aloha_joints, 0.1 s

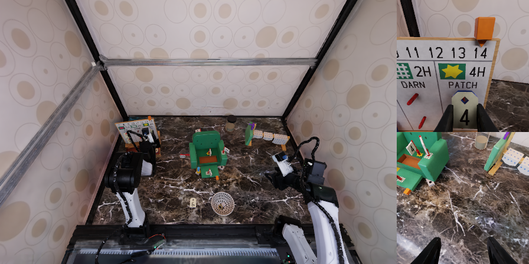R joints -17 42 41 -50 -30 -33, 222 -281 177, 66 34 -67, 47 -88 1, 55. L joints -2 111 38 70 -10 -1, 483 329 139, 98 17 -4, 17 -99 2, 29. Camera -123 63 884, 64 -1 -77, -1 -100 1
[-0.026, 1.938, 0.668, 1.224, -0.183, -0.025, 0.30, -0.290, 0.732, 0.716, -0.873, -0.517, -0.579, 0.58]

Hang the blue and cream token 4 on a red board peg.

[-0.026, 1.937, 0.670, 1.193, -0.182, -0.025, 0.00, -0.290, 0.732, 0.716, -0.873, -0.517, -0.579, 0.58]
